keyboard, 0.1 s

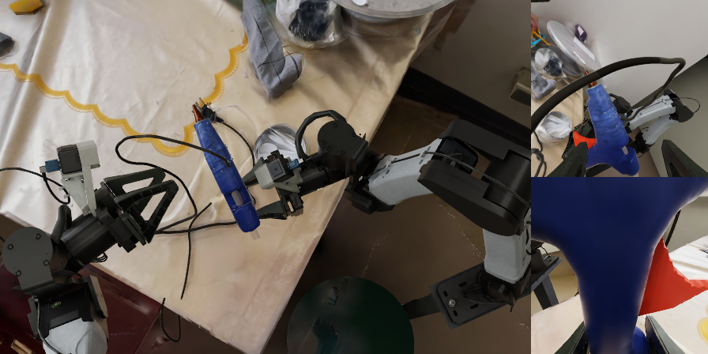R -40 927 237, -92 8 -37, -38 -3 93, 50. L -137 759 222, 79 -1 62, 38 -78 -49, 70. Camera 1055, 0 96 29, 100 0 0

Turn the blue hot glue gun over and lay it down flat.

R> a1 i1 l1 x43 L> a9 r2 s4 q2
